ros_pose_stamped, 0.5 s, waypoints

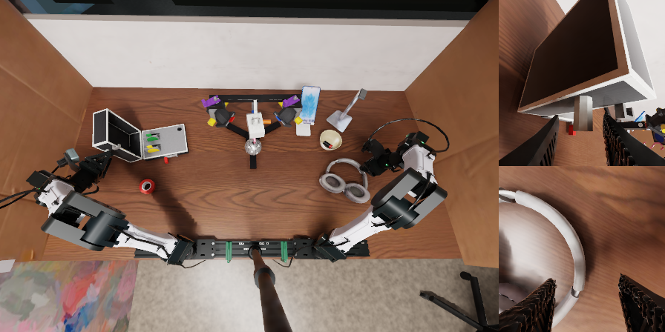R 334 -479 64, 22 14 -97, 56 -83 1, 53. L 323 543 155, 87 -35 -34, 12 -53 84, 38. Camera 26 39 902, 33 -2 -94, 0 -100 2
right_pose: {position: {x: 0.3341, y: -0.4791, z: 0.0642}, orientation: {x: -0.947, y: -0.293, z: -0.126, w: 0.035}}
right_gripper: {position: 0.0535}
left_pose: {position: {x: 0.3235, y: 0.5432, z: 0.1551}, orientation: {x: 0.765, y: 0.293, z: 0.421, w: 0.389}}
left_gripper: {position: 0.0376}

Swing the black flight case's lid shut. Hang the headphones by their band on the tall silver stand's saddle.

right_pose: {position: {x: 0.3341, y: -0.4741, z: 0.0392}, orientation: {x: -0.948, y: -0.290, z: -0.123, w: 0.038}}
right_gripper: {position: 0.0537}
left_pose: {position: {x: 0.3238, y: 0.5423, z: 0.1552}, orientation: {x: 0.765, y: 0.293, z: 0.422, w: 0.389}}
left_gripper: {position: 0.0112}
